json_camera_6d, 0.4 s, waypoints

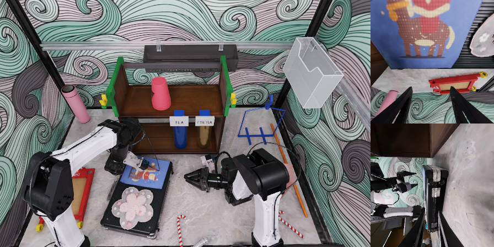R 13 225 882, -96 -1 29, 21 66 72, 26. L -270 168 865, -27 58 77, -19 75 -63, 70. Camera 880, -1 -65 -76
{"right": {"position": [0.013, 0.225, 0.882], "rotation": [0.195, -0.753, 0.629, 0.212, 0.658, 0.722], "gripper": 0.026}, "left": {"position": [-0.270, 0.168, 0.865], "rotation": [0.942, 0.321, 0.095, -0.191, 0.750, -0.633], "gripper": 0.070}}

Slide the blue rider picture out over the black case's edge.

{"right": {"position": [0.012, 0.229, 0.879], "rotation": [0.182, -0.746, 0.640, 0.212, 0.665, 0.716], "gripper": 0.026}, "left": {"position": [-0.270, 0.169, 0.865], "rotation": [0.943, 0.319, 0.094, -0.191, 0.750, -0.634], "gripper": 0.071}}
